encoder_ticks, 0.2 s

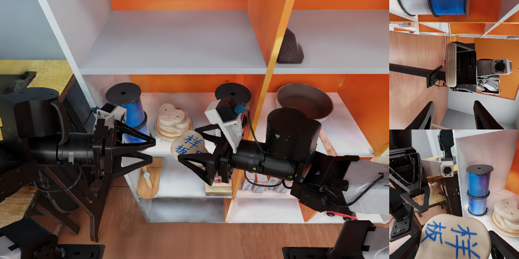R joints 51 63 23 29 -18 5, 183 1 493, 34 92 -18, 92 -37 -15, 83. L joints -27 41 27 -11 51 -72, 153 86 513, 16 -95 -26, 6 -25 96, 51. Camera -93 -10 862, 65 2 -76, 1 -100 -1
2626,2764,2309,2378,1839,2104,83,1744,2514,2359,1923,2627,1231,51

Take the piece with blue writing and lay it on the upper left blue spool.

2625,2747,2297,2384,1834,2101,42,1730,2517,2352,1961,2610,1210,50
